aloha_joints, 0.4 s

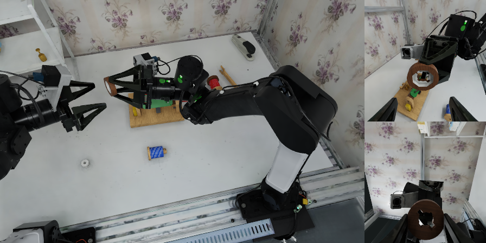R joints 38 100 51 62 -44 99, 293 70 274, 14 98 16, 2 15 -99, 47. L joints -7 64 41 4 61 18, 277 122 267, 35 -92 -16, -93 -35 -3, 70. Camera -115 -8 712, 52 -12 -84, -21 -98 0
[-0.114, 1.110, 0.719, 0.062, 1.065, 0.309, 0.75, 0.660, 1.745, 0.884, 1.083, -0.762, 1.731, 0.50]

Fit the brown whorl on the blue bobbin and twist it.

[-0.119, 1.104, 0.752, 0.066, 1.061, 0.293, 0.75, 0.660, 1.745, 0.884, 1.083, -0.762, 1.732, 0.01]
